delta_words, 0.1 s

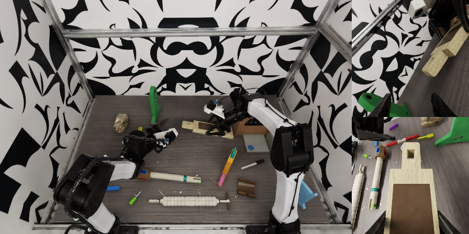R 143 724 525, -79 61 -6, 11 24 96, 60. L -30 690 511, 65 5 76, 49 73 -47, 54. Camera 882, 0 78 63, 100 0 0

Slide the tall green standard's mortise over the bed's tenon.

R right 10 down 52 away 1 tipaway 5 ccw 4 tipright 4 close 13 L left 14 down 12 away 24 tipnear 6 ccw 5 tipright 5 close 5
